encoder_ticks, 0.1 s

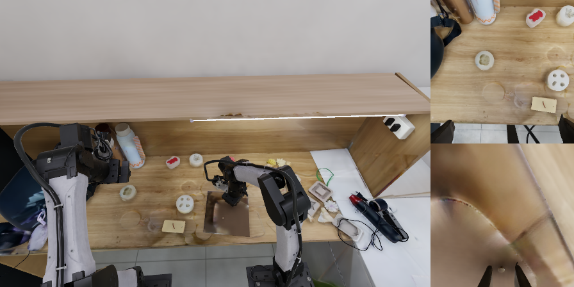R joints 23 110 69 -50 1 -25, 307 -115 19, 0 0 -100, 74 -67 0, 18. L joints 13 77 100 -84 7 12, 274 291 327, 50 1 -86, 0 -100 -1, 92. Camera -127 -5 864, 69 -5 -72, -7 -100 0
2310,3304,2837,1482,2055,1767,18,2197,2919,3183,1091,2123,2181,92

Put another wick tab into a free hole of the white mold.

2312,3312,2840,1481,2055,1768,18,2197,2919,3183,1091,2123,2181,92
